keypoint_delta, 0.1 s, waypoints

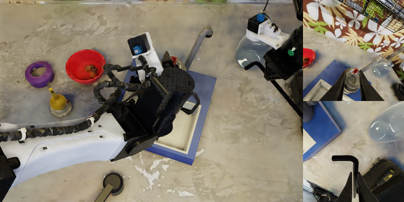R 279 566 378, -12 99 7, 80 5 60, 11. L 20 524 391, 5 27 96, 93 -37 5, 31. Camera 696, 0 88 48, 100 0 0

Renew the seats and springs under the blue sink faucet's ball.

R498539483530503489513501474 L499501500505498501497502501
